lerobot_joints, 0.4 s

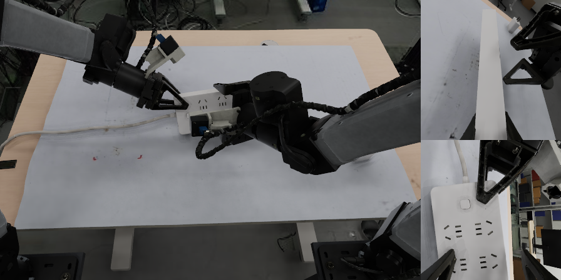R joints 43 93 27 39 6 -68, 310 -47 88, 72 53 -44, 53 -2 85, 76. L joints -20 120 73 -25 62 35, 332 31 71, -17 -88 -44, -84 -10 53, 26. Camera -83 -2 566, 54 -4 -84, -4 -100 2
{"right_j1.pos": 42.9, "right_j2.pos": 92.9, "right_j3.pos": 27.5, "right_j4.pos": 39.2, "right_j5.pos": 5.8, "right_j6.pos": -68.0, "right_grip.pos": 82, "left_j1.pos": -20.0, "left_j2.pos": 120.0, "left_j3.pos": 72.5, "left_j4.pos": -25.1, "left_j5.pos": 62.2, "left_j6.pos": 34.5, "left_grip.pos": 28}

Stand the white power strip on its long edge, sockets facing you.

{"right_j1.pos": 44.3, "right_j2.pos": 83.6, "right_j3.pos": 23.0, "right_j4.pos": 30.5, "right_j5.pos": 7.3, "right_j6.pos": -66.7, "right_grip.pos": 100, "left_j1.pos": -20.2, "left_j2.pos": 119.0, "left_j3.pos": 71.8, "left_j4.pos": -25.7, "left_j5.pos": 61.4, "left_j6.pos": 36.5, "left_grip.pos": 15}
